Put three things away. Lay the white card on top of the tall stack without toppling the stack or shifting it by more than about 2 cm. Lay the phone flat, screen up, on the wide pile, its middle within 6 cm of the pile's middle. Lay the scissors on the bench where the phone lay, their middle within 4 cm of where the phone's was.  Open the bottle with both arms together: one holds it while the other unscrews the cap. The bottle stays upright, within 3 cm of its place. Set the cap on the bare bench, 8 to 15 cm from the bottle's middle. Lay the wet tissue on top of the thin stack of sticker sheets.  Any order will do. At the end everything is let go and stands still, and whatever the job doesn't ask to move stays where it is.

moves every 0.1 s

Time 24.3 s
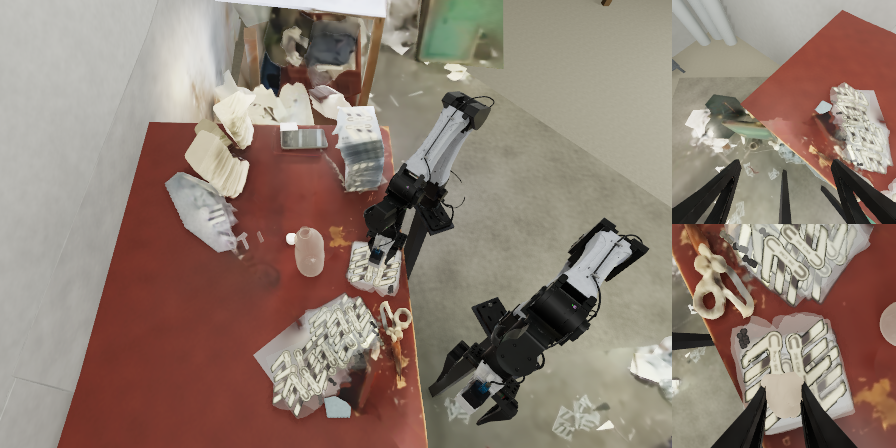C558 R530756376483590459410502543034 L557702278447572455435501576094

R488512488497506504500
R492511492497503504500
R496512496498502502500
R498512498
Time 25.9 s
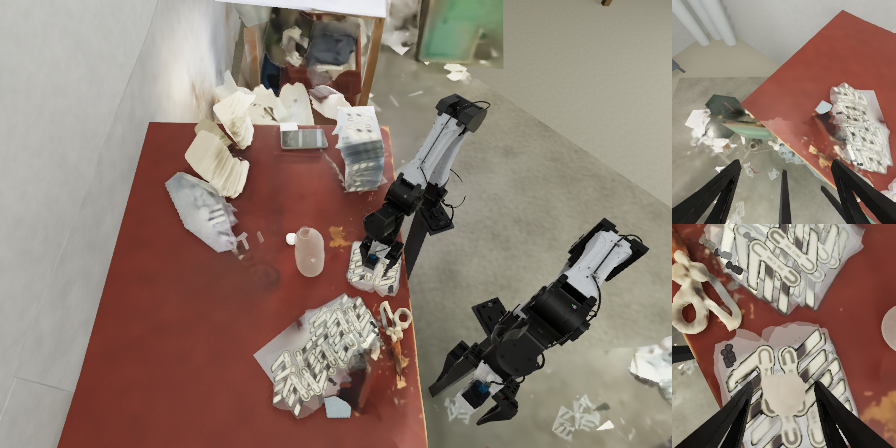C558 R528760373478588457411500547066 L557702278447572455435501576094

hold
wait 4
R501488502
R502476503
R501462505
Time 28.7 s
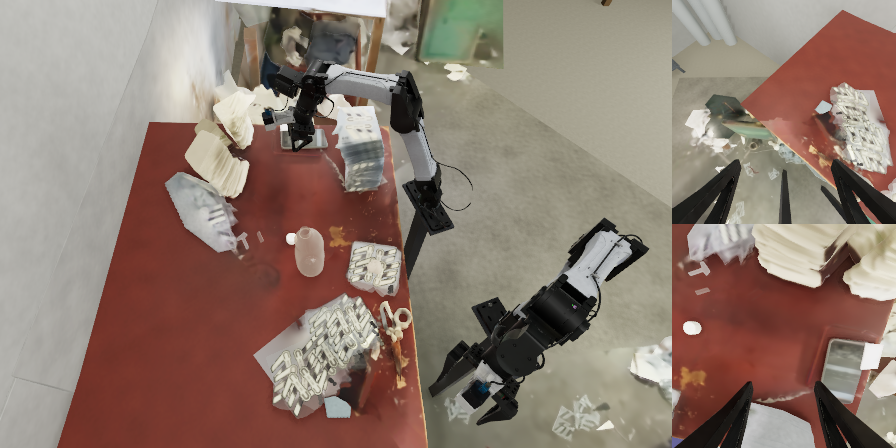C558 R466729469464593490480502598066 L557702278447572455435501576094

R477523573490514520500
R479529573490511522500
R479530573491509524500
R479530573492506526500
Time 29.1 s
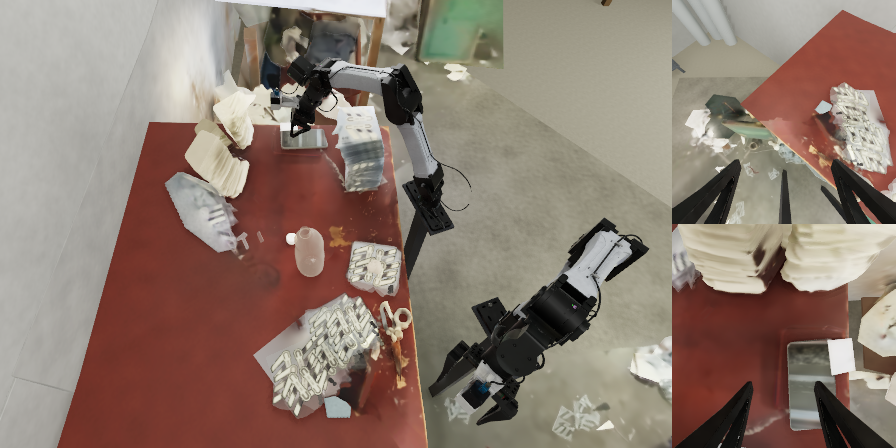C558 R463741494448585490497509599066 L557702278447572455435501576094

R480529573492504527500
R481524564494502526500
R483520555495500524500
R484512533497498519500
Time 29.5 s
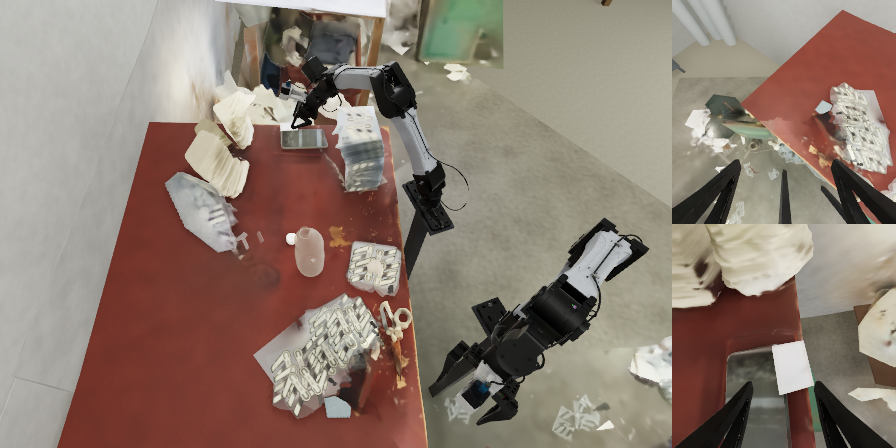C558 R462754515432573490503517598066 L557702278447572455435501576094

R486507518499497515500
R486496506501496512500
R490493501500496509500
R495497499499497506500
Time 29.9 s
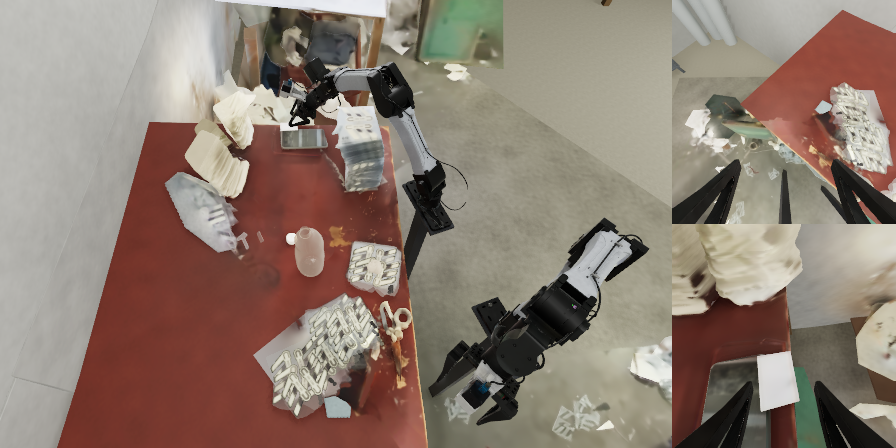C558 R459755518426567490501515599066 L557702278447572455435501576094

R497499498498497504500
R499501498498498503500
R499500498498498502500
R499501499498498502500
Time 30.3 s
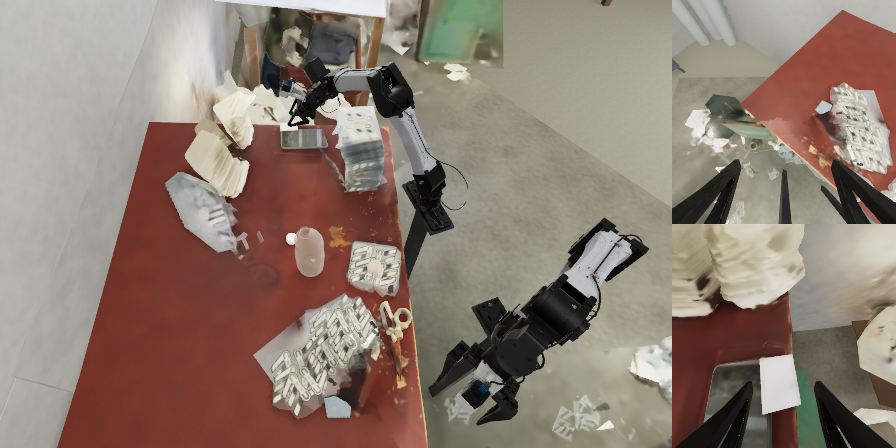C558 R458754517425565489499516599066 L557702278447572455435501576094

R500502499
R500502500
hold
hold
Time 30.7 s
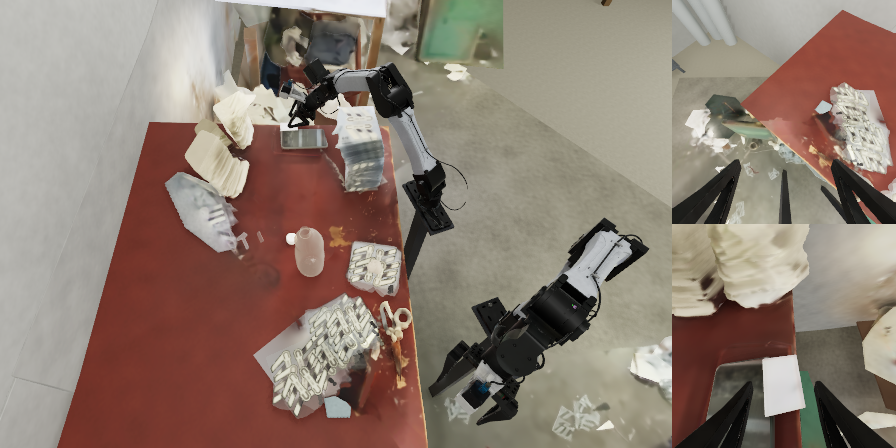C558 R458755517424564486497518598066 L557702278447572455435501576094

R500498502
R500499502
R503506500498500498500
R505513499496500497500
R505515498496500497500
R505515497497501497500
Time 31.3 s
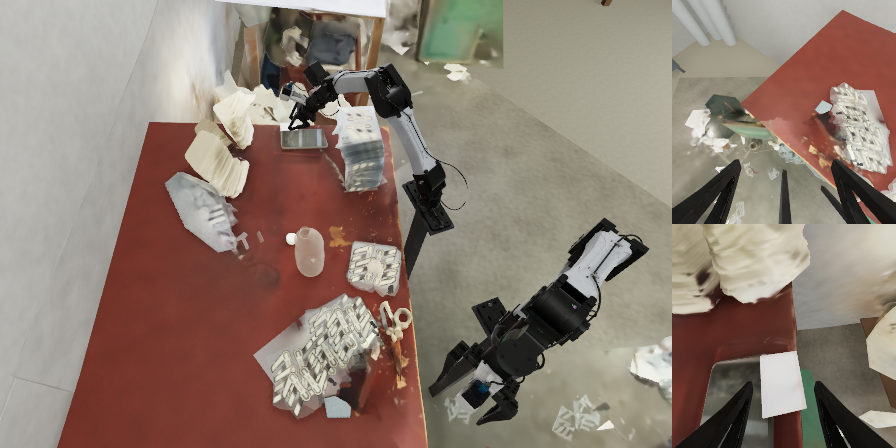C558 R458758516426565485498521598066 L557702278447572455435501576094

R504510498
R503508497
R502507493
R501506489499500499500
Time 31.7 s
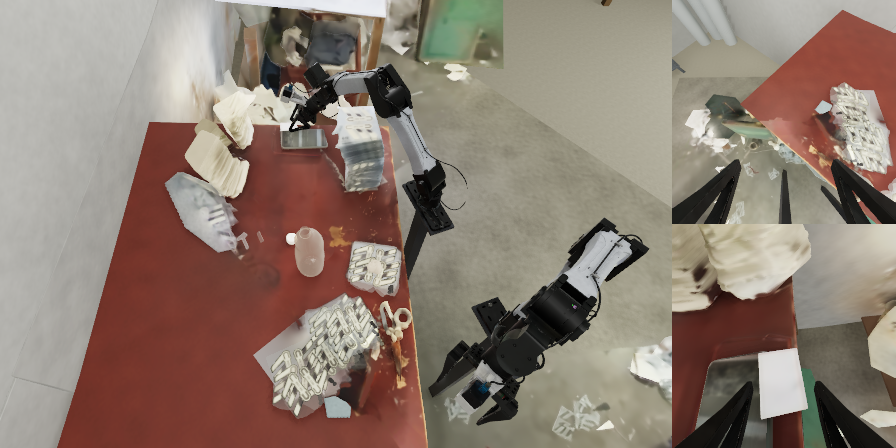C558 R459760516426565484498521598066 L557702278447572455435501576094

R501504490
R502501494
R503501495
R503502495
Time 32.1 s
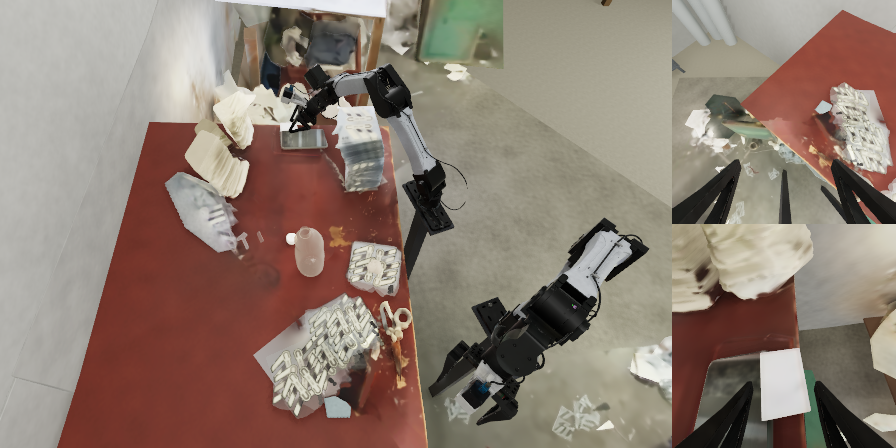C558 R459760515425564484497522598066 L557702278447572455435501576094

R503501495
R503502495
R503502496500500497495
R503501497500500497495
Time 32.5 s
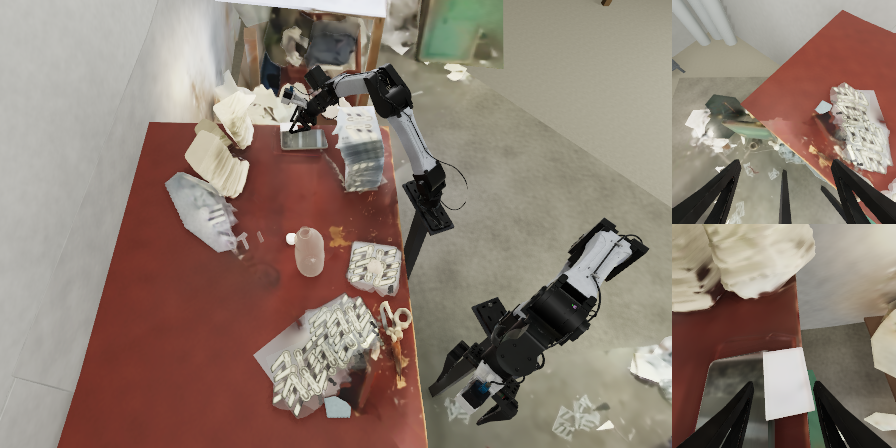C558 R459760514425564483498522597063 L557702278447572455435501576094

R502501498500500498494
R502502500500501498494
R502502501500501499494
R502502501500500499494
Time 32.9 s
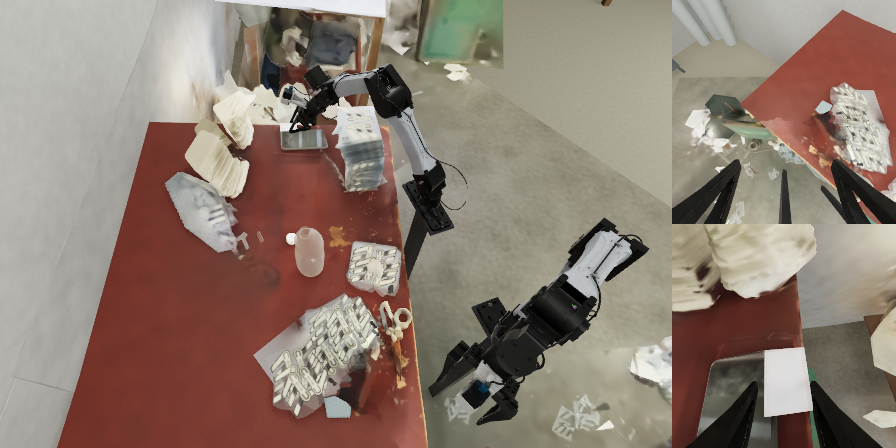C558 R459760514426565484498522598056 L557702278447572455435501576094

R502502501500500499494
R502502500500500499494
R501502500500499500494
R500502499500499500494
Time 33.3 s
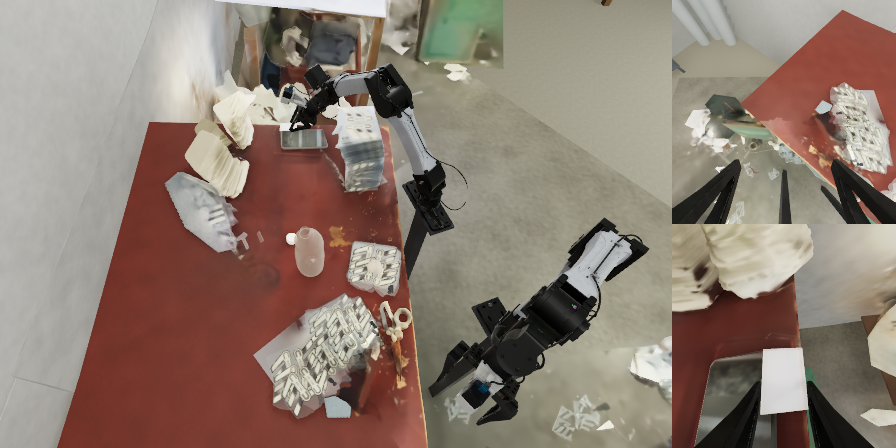C558 R459760515426565485499521598048 L557702278447572455435501576094

R500502498499499500494
R500502499499500500494
R500502499499500500495
R500502499499500500495
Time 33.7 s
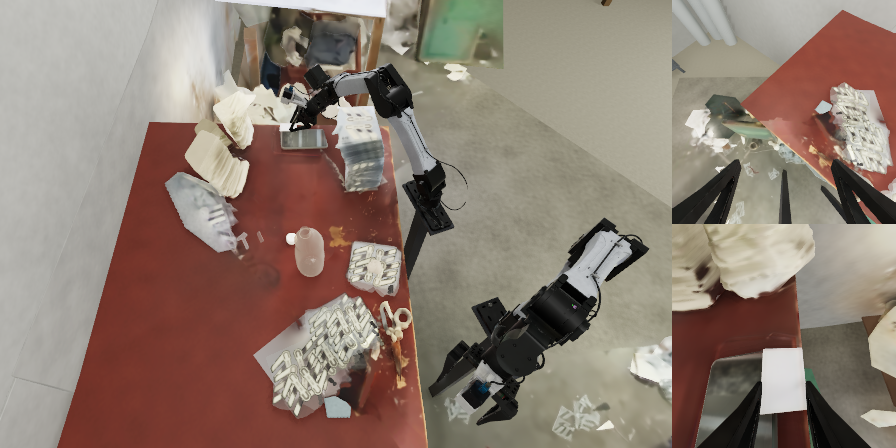C558 R459760515426565485498521598046 L557702278447572455435501576094

R500502500499500500507
R500502499
R500502499
R500502500
R500502500
R500502500
R500502500
hold
R500502499
R500502500
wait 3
R500492502
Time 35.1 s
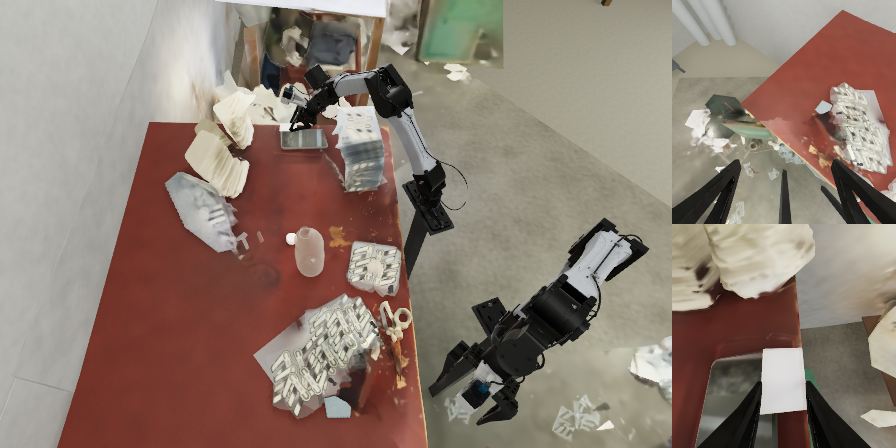C558 R459760515426565485498521598046 L557702278447572455435501576094

R500481504
R505467502499499499500
R510453500
R516431496502497500500
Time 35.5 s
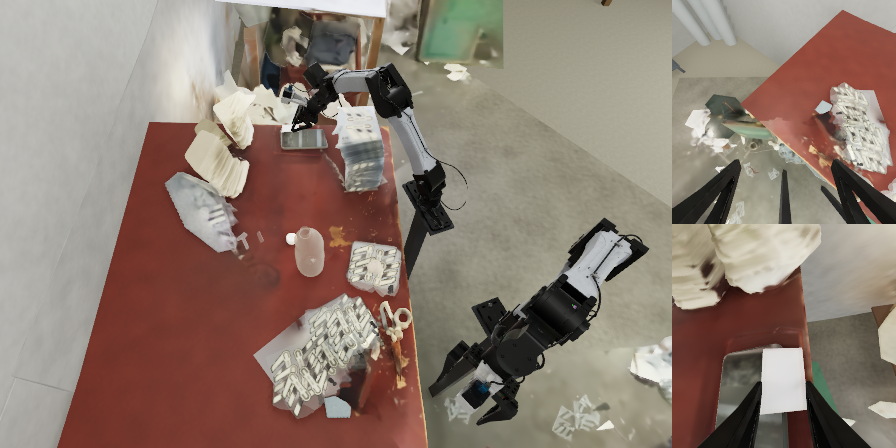C558 R462758512431569479499528596046 L557702278447572455435501576094

R524410494504496502500
R529389490506495503500
R533380486507495505500
R537384479507495505500
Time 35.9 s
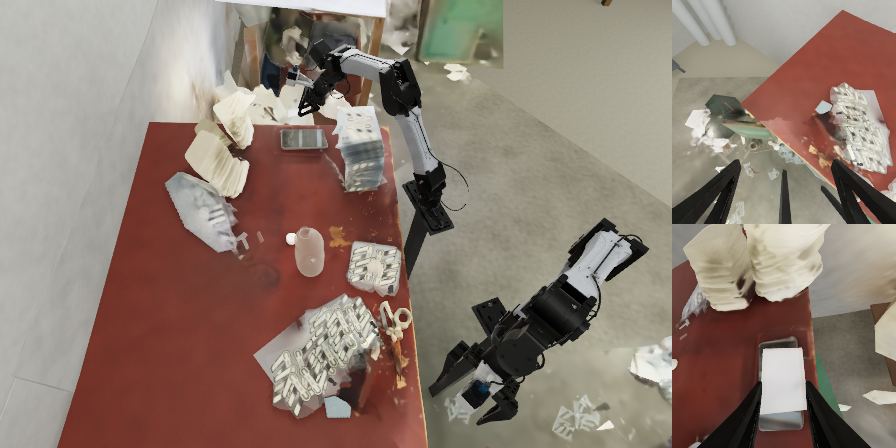C558 R470735510434571478497527596046 L557702278447572455435501576094

R541396471506496504500
R546407464506497503500
R548411460507497503500
R552417454510498504500
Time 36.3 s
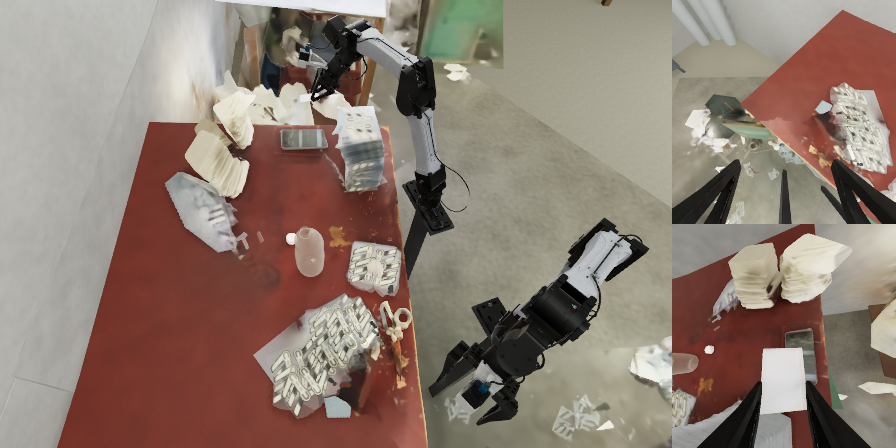C558 R483712501435573477496527596046 L557702278447572455435501576094

R555423451513499505500
R560442445515500505500
R562459442517500504500
R560482444518501504500
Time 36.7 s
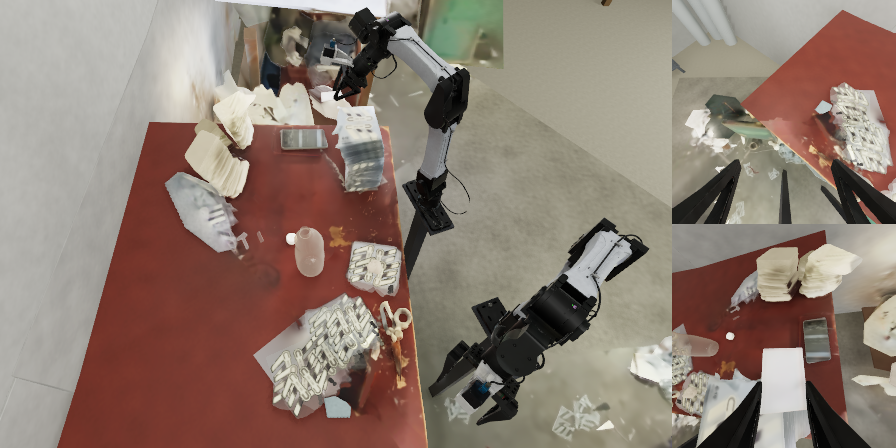C558 R502698482435574482495519598046 L557702278447572455435501576094

R555495449520501504500
R543503462519501504500
R531502475519501505500
R515502492516501506500
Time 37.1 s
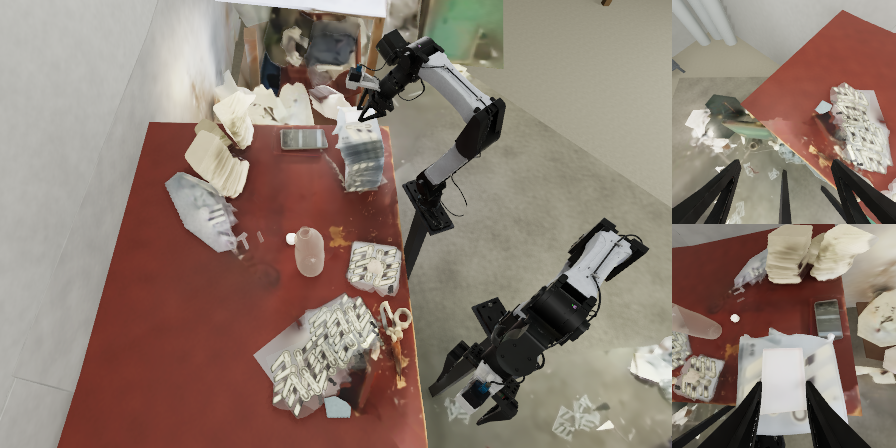C558 R518702466436576490496510599046 L557702278447572455435501576094

R505504501513501506500
R498500507511500506500
R496496508511500507500
R496493508511500506500
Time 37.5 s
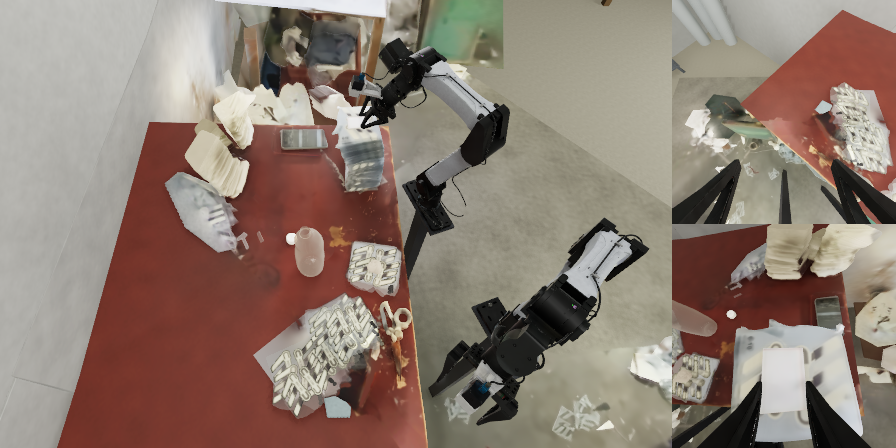C558 R518706466435575492496507600046 L557702278447572455435501576094

R498493506510500505500
R498493506509500504500
R499493506508500504500
R499493505508501504500
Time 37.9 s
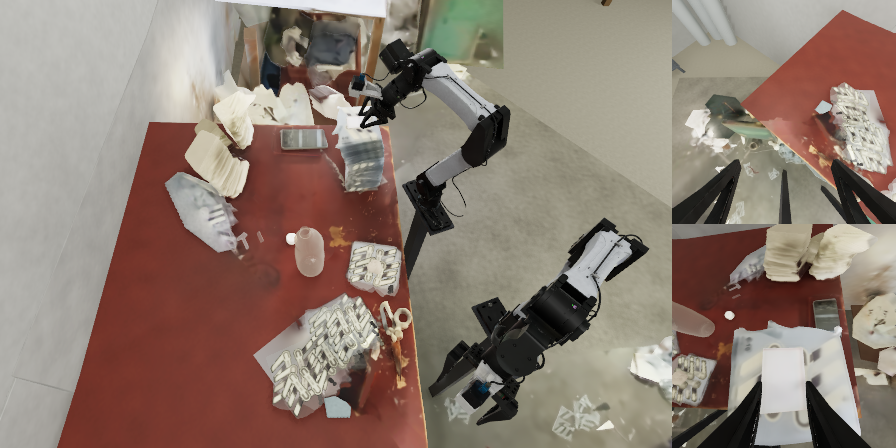C558 R518706466434575493495505600046 L557702278447572455435501576094

R499493505507501503500
R500493505507501503500
R500493504506501503500
R500493503505500503521
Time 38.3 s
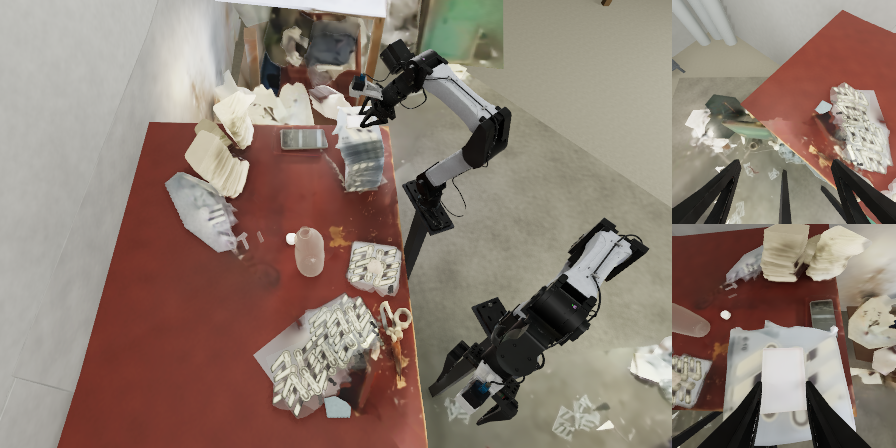C558 R518706467433574496496502600050 L557702278447572455435501576094

R499493502504500503521
R498494501502500502512
R498496501
R499497500
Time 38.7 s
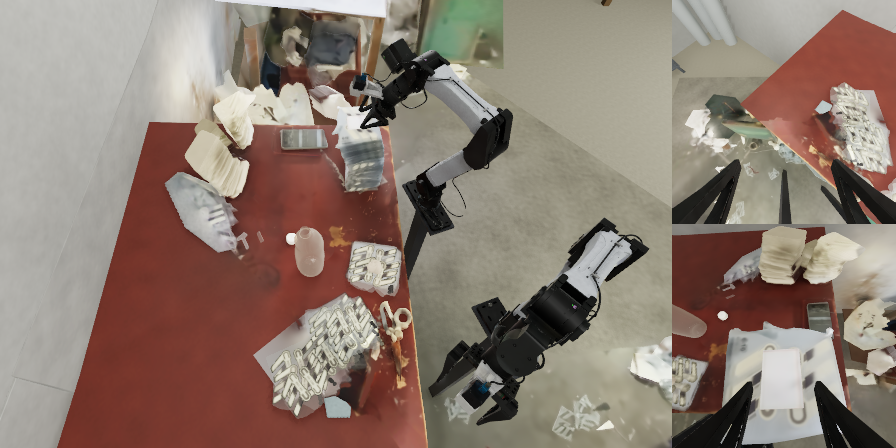C558 R518705468432574498496499600066 L557702278447572455435501576094

R499497499
R499497499
R499497499
R499497499
R499497499
R500498499
R500499499
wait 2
R500490499
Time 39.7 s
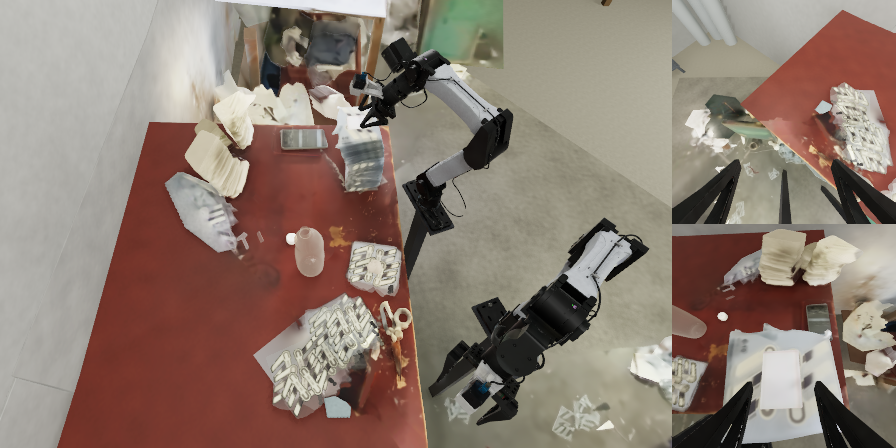C558 R518704468432573498496498600066 L557702278447572455435501576094

R500480499
R494478503499501498500
R488483506497502496500
R472493515493506490500
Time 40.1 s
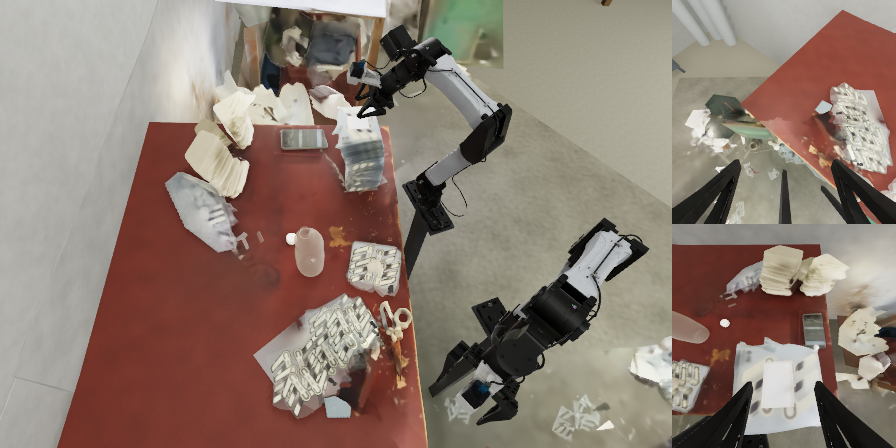C558 R514695469431572499495497600066 L557702278447572455435501576094

R460498525492511485500
R447507534493514481500
R443517540493518478500
R447533542496518477508
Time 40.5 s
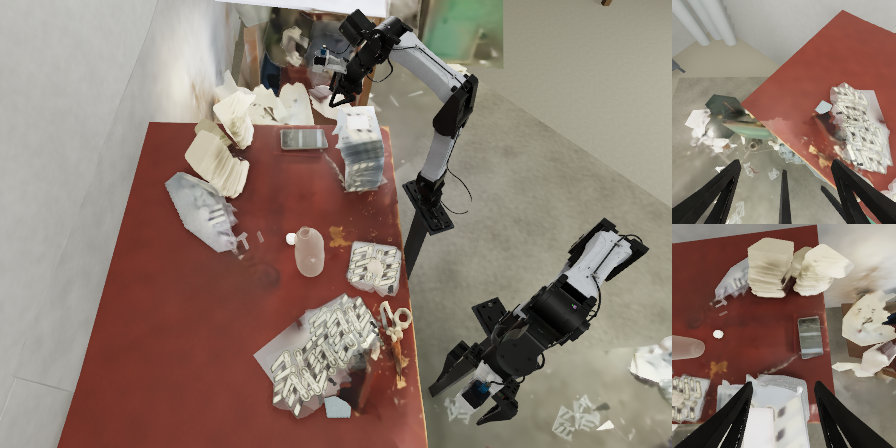C558 R493695478442582499503503600068 L557702278447572455435501576094

R452545542498518477508
R462559539501515479514
R466563538503513481510
R473569536505507485514
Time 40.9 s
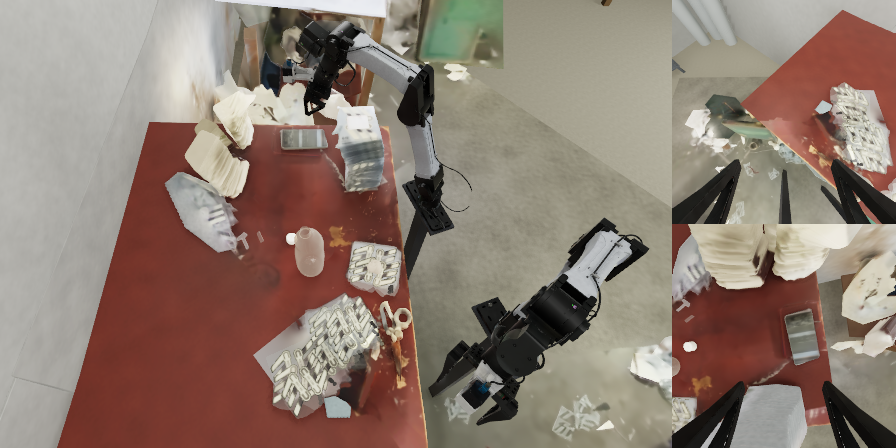C558 R479712488461592503515503599085 L557702278447572455435501576094

R474571538507503489510
R484576536505495492507
R492581534503488493500
R500578529501482495500
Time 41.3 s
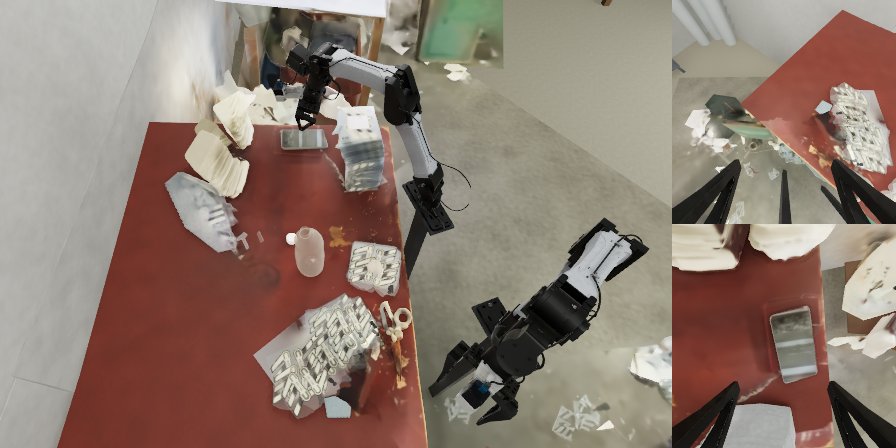C558 R474735496470595503510500600094 L557702278447572455435501576094

R506572528499479497500
R504555519499483499500
R501543510499487500500
R500529502499491500500
